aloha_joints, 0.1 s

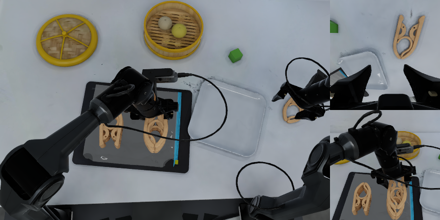R joints -29 98 -73 14 68 3, 312 -410 80, 6 21 -98, -57 -80 -20, 85. L joints -45 102 -89 -7 69 -38, 270 3 136, 2 -23 -97, 7 97 -23, 63. Camera 3 26 901, 34 -6 -94, -3 -100 5
[-0.791, 1.784, -1.546, -0.119, 1.209, -0.657, 0.63, -0.514, 1.703, -1.265, 0.253, 1.180, 0.046, 0.85]

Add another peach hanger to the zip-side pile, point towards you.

[-0.826, 1.851, -1.595, -0.019, 1.255, -0.743, 0.58, -0.524, 1.775, -1.321, 0.145, 1.127, 0.137, 0.86]
